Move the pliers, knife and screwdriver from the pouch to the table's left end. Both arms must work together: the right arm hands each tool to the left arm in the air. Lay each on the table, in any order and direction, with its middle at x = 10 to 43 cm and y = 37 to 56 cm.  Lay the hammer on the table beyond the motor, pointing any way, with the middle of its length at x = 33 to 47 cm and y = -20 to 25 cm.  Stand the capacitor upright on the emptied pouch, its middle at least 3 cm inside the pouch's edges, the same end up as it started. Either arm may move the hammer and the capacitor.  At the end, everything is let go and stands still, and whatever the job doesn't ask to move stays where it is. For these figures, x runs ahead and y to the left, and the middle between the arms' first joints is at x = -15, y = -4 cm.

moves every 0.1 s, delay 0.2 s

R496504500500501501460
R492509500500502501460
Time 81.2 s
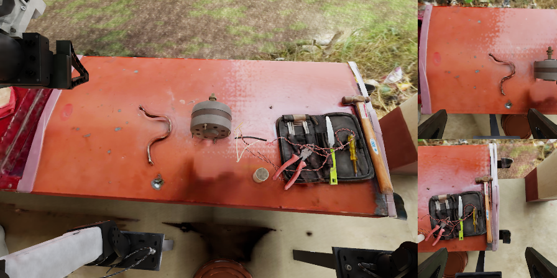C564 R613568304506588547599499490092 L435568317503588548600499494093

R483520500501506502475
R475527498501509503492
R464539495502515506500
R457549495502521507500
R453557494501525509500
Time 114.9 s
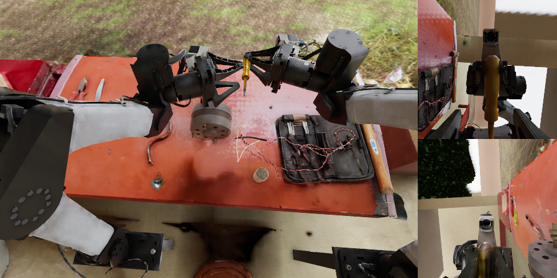C564 R520591350410505544503600494017 L517592337596504527503400506060

R494490496503498501490 L508485503504500498500
R497493497 L508485502505500498500
R499494499 L506488501504500499500
R500495499 L503494501
R500496499 L501496501
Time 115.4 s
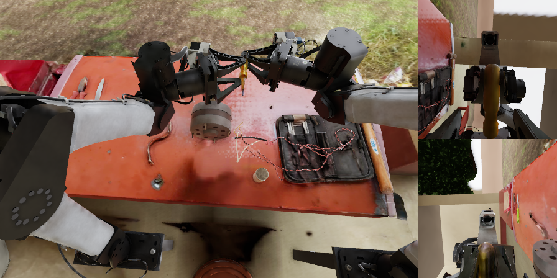C564 R518589349409503541501600497017 L519589338596502528501400504060

R500496499 L500498500
R500496499
R501496500
R501496500
R501496500
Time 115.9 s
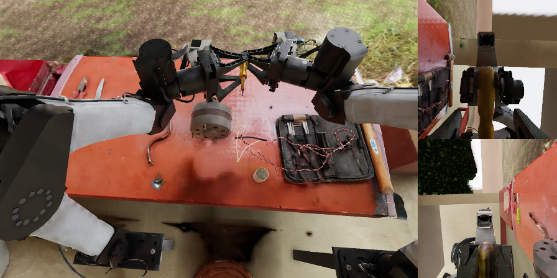C564 R518589349409503541501600497017 L519588339596502528501400503060

R501496500
R501496500 L500498499
R501496500
R501496500
R501497500 L500498499
hold
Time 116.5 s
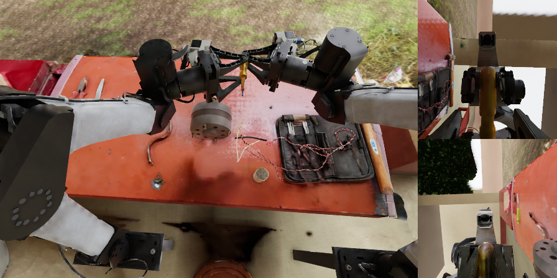C564 R518589349409503541501600497017 L519589339596502528502400503060

hold
L500498500500500500460
L500498500500500500460
L500498500501500499462
L500497500501500499479
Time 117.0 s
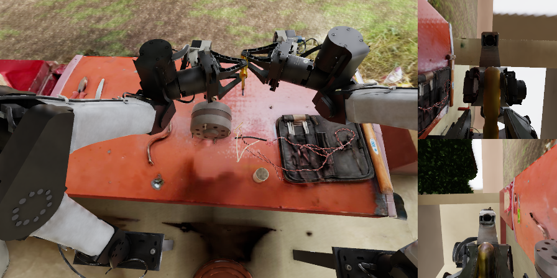C564 R518588349409502541501600498017 L519589338596503528502400503030

L500499499500500500486
L500499500500500500486
L500498500500500500486
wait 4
R500501500500500500528
R500501500500500500528
R500501500500500500520
hold
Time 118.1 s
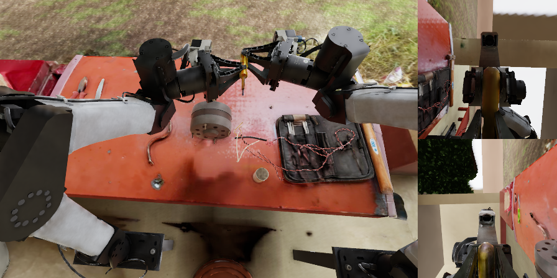C564 R518588349409502541501600498033 L519588338596503528502400503015

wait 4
R511502495
R522502490
R543506488502504496500 L487501497
R561511490505509491500 L473501495501499500490
R568518497511515484500 L454510508504491507490
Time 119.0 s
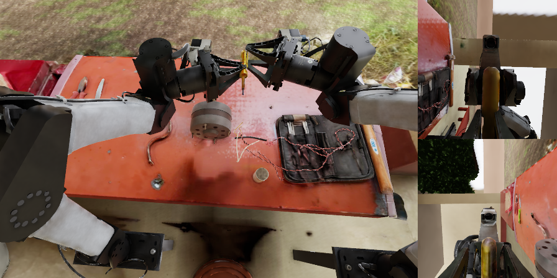C564 R521587348409501542501600499044 L519588338596502528502400503015

R567524503515519478500 L437524524506483514490
R565530504516521472500 L431534537510478522490
R568533505516522468500 L430537543514476528490
R571533501515522464500 L428537545516478534490
R573534498514521462500 L424530547518480539490
